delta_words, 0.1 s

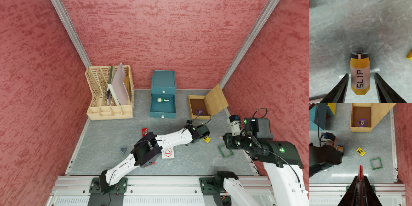R 368 566 226, 0 87 50, 100 0 1, 13. L 217 769 309, 6 93 37, 98 1 -20, 59. Camera 799, 1 78 63, 100 -1 0

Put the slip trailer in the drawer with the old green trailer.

R right 0 tipaway 0 close 13 L right 1 down 9 away 8 tipright 1 open 1
